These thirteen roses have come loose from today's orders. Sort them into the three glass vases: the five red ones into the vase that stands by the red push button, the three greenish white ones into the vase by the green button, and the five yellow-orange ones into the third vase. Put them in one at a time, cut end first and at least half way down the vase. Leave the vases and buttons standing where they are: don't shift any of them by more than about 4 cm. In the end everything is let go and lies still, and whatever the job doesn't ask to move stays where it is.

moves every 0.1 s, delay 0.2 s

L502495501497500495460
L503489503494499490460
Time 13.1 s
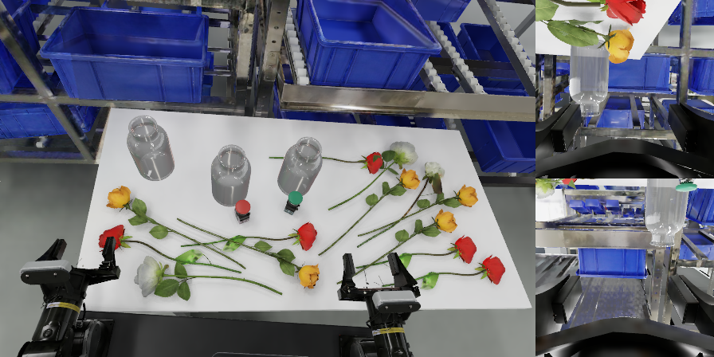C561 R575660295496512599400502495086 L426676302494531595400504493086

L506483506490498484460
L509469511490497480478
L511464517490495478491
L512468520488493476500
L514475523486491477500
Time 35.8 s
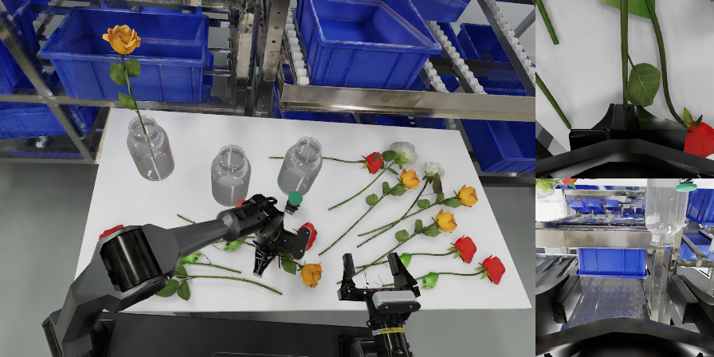C561 R575661295496512599400502495086 L529698305523597493534499594001

L493428542505472481500
L492430545506472480500
L490431548508472478500
L490429550510471477500
L486428551511472475500
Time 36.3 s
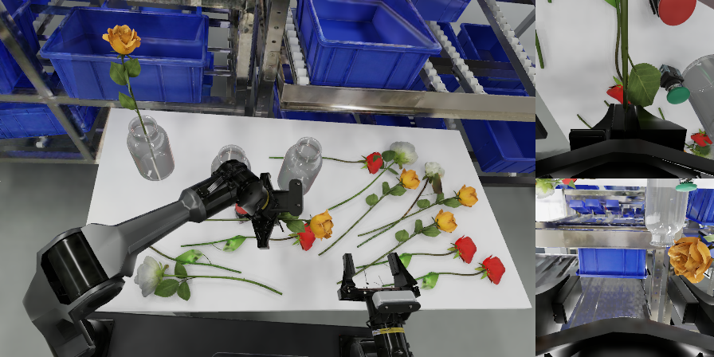C561 R575661295496512599400502495086 L526671318542590509499491600001

L482426552512472475500
L476425553513472475500
L472424553514472474500
L465423553516473474500
L460422553518473474500
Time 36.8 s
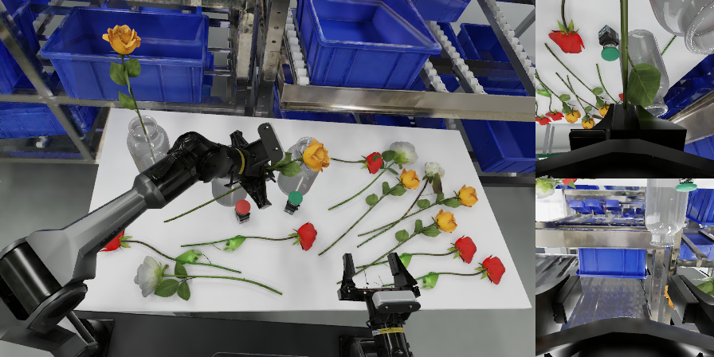C561 R575661295496512599400502495086 L519647336557574535459489590000

L453422551519473475500
L449422548519474475500
L444423543520475476500
L440422539521475477500
L436421532523476477500
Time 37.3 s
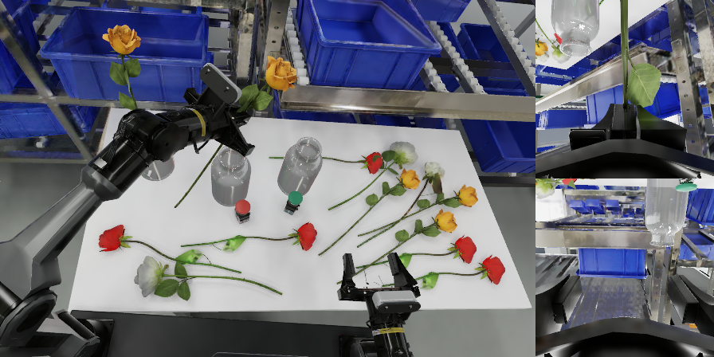C561 R575661295496512599400502495086 L502624355557550565427495568000

L433421527524476478500
L429422521526477479500
L427426516526478481500
L425433512526479485500
L425438508526479488500
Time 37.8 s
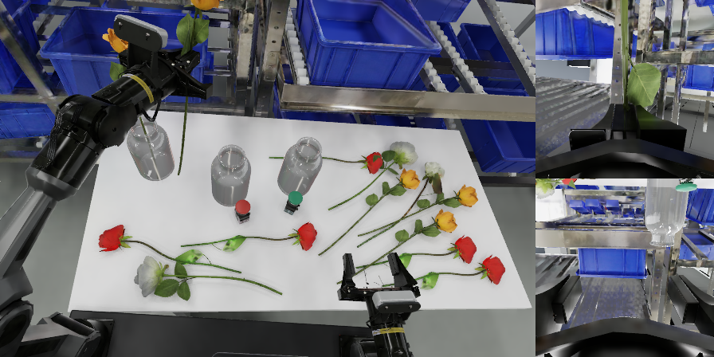C561 R575661295496512599400502495086 L477600367541521589409508541000

L430451507523481493500
L436462506521482498500
L448474506517486502500
L457481507514488504500
L473482504512492504500
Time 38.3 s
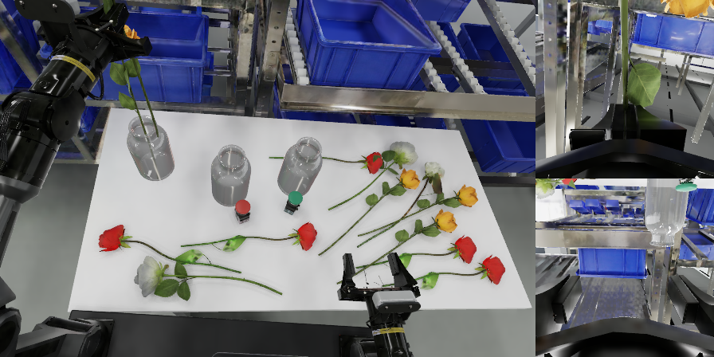C561 R575661295496512599400502495086 L449587372517500598403515517000

L486480502511496503500
L494479501510498503500
L496479501510498503500
L496479501510498503500
L497479501510498503500
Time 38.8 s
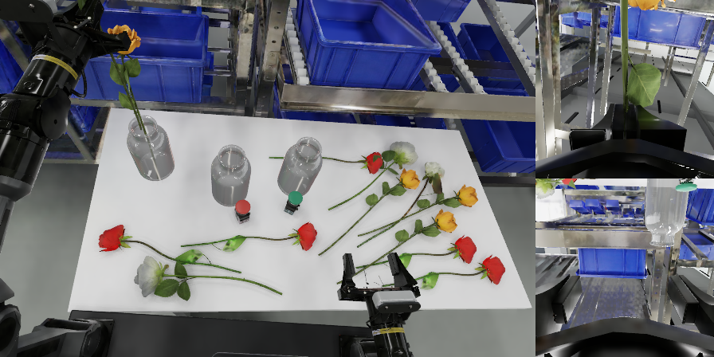C561 R575661295496512599400502495086 L441588374510498599401513510000

L498481501509499502500
L499485501507499501500
L499490501504500500500
L499496501
hold
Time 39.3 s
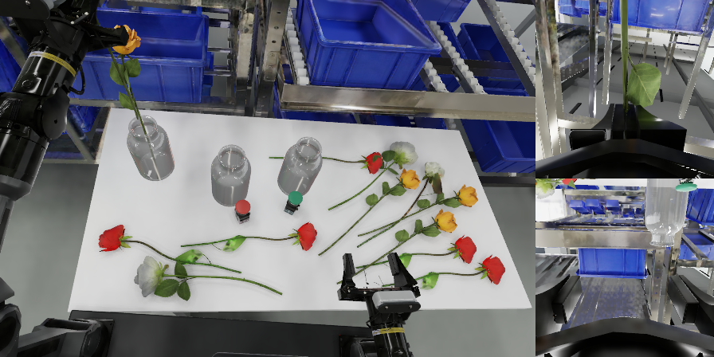C561 R575661295496512599400502495086 L440583374509490599401510510000

hold
hold
hold
hold
L498507500501500499500
L497514499
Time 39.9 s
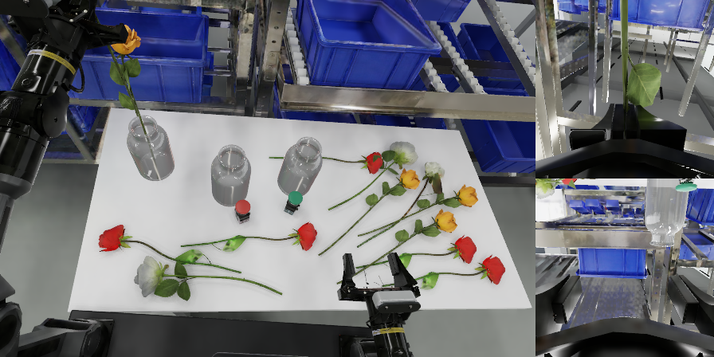C561 R575661295496512599400502495086 L440582374509489599401510510000

L496523499501499498500
L497528498
L497528497
L497526496501500499500
L496529496500500498500
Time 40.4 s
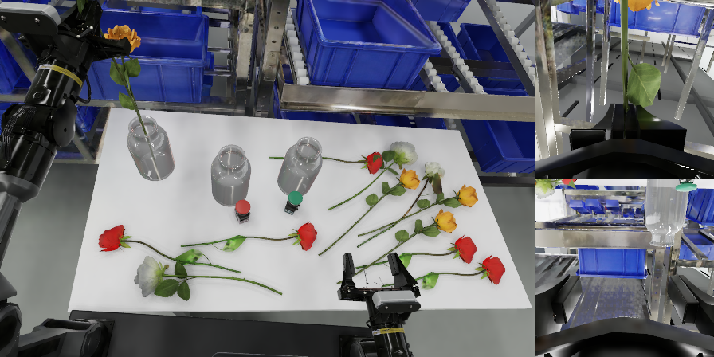C561 R575661295496512599400502495086 L439591376508489599401511509000

L496532497
L497537498500499498500
L498539498
L499534499500500498500
L500537500
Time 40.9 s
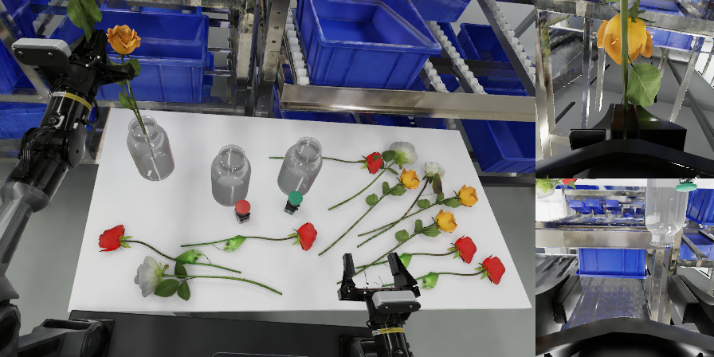C561 R575661295496512599400502495086 L437605375507489599401514508000

L501541501498501497500
L502539501
L503541500498501498500
L503539499499501498500
L503536498499501498500
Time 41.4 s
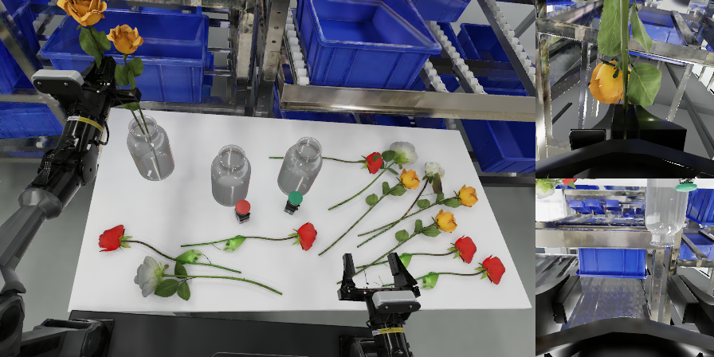C561 R575661295496512599400502495086 L437619376506490599402516508000

L503531498499501497500
L504526498499502497500
L504522497499502498500
L504519497
L504514497
